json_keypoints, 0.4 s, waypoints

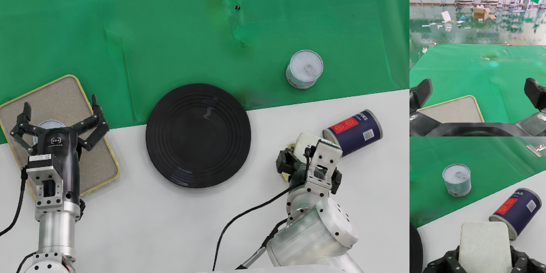R 335 -215 82, 44 -24 -87, -48 -88 0, 75. L 503 257 216, 95 -2 -30, -2 -100 2, 119. Camera 197 23 1196, 19 -2 -98, -13 -99 0
{"right": {"points": [282.3, -186.2, 186.4, 357.4, -174.0, 82.2, 311.6, -257.0, 82.6]}, "left": {"points": [389.0, 259.9, 252.0, 502.0, 187.5, 217.0, 504.8, 326.6, 214.8]}}

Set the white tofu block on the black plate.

{"right": {"points": [321.0, -181.7, 255.4, 392.1, -173.9, 151.2, 356.7, -244.6, 151.8]}}
